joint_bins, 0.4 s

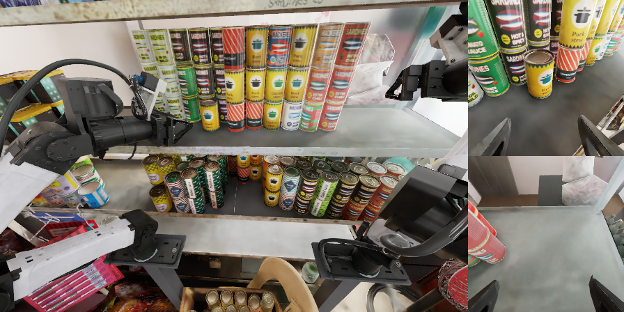R joints -43 59 103 -87 -34 -26, 193 -360 424, 83 0 -56, -1 -100 -1, 92. L joints -31 28 55 -41 7 2, 173 187 363, 77 -59 -23, -61 -79 0, 68. Camera -245 5 570, 79 8 -60, 8 -100 -4

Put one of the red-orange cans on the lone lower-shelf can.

128 128 128 128 128 128 255 131 161 121 168 131 130 190
